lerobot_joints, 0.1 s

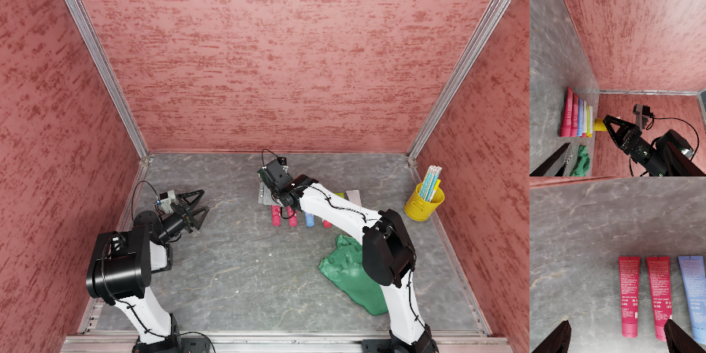R joints 41 123 106 -40 18 38, 440 24 138, 60 11 -79, 3 -99 -11, 79. L joints 14 102 27 76 56 -93, 388 254 165, 74 -67 0, 2 2 100, 80. Camera -113 64 898, 64 0 -77, 0 -100 1
{"right_j1.pos": 41.1, "right_j2.pos": 123.3, "right_j3.pos": 106.0, "right_j4.pos": -39.5, "right_j5.pos": 18.1, "right_j6.pos": 37.7, "right_grip.pos": 84, "left_j1.pos": 14.2, "left_j2.pos": 102.3, "left_j3.pos": 27.1, "left_j4.pos": 75.9, "left_j5.pos": 56.0, "left_j6.pos": -92.6, "left_grip.pos": 84}

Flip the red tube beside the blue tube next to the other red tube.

{"right_j1.pos": 41.7, "right_j2.pos": 121.4, "right_j3.pos": 105.3, "right_j4.pos": -38.3, "right_j5.pos": 20.3, "right_j6.pos": 38.9, "right_grip.pos": 85, "left_j1.pos": 14.2, "left_j2.pos": 102.3, "left_j3.pos": 27.1, "left_j4.pos": 75.9, "left_j5.pos": 56.0, "left_j6.pos": -92.6, "left_grip.pos": 85}
